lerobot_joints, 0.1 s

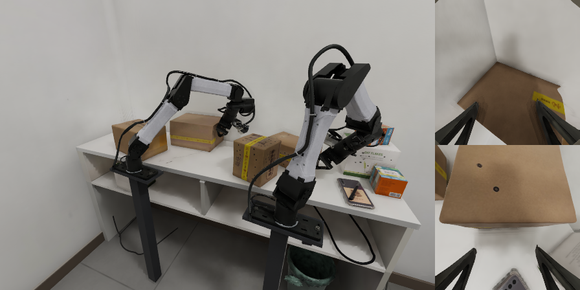R joints -32 103 65 -47 -38 -98, 333 -393 72, 39 49 -78, 89 -42 18, 92. L joints -40 135 123 -80 -38 39, 413 96 110, 38 49 -78, -88 -5 -46, 92. Camera -501 -345 451, 81 42 -40, 46 -89 0
{"right_j1.pos": -31.6, "right_j2.pos": 102.7, "right_j3.pos": 65.0, "right_j4.pos": -47.4, "right_j5.pos": -38.4, "right_j6.pos": -97.8, "right_grip.pos": 100, "left_j1.pos": -40.4, "left_j2.pos": 135.2, "left_j3.pos": 123.3, "left_j4.pos": -80.4, "left_j5.pos": -37.7, "left_j6.pos": 38.8, "left_grip.pos": 100}

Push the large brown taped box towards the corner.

{"right_j1.pos": -27.8, "right_j2.pos": 103.6, "right_j3.pos": 61.6, "right_j4.pos": -41.1, "right_j5.pos": -39.5, "right_j6.pos": -92.8, "right_grip.pos": 100, "left_j1.pos": -39.2, "left_j2.pos": 139.3, "left_j3.pos": 123.1, "left_j4.pos": -81.3, "left_j5.pos": -37.4, "left_j6.pos": 37.3, "left_grip.pos": 100}
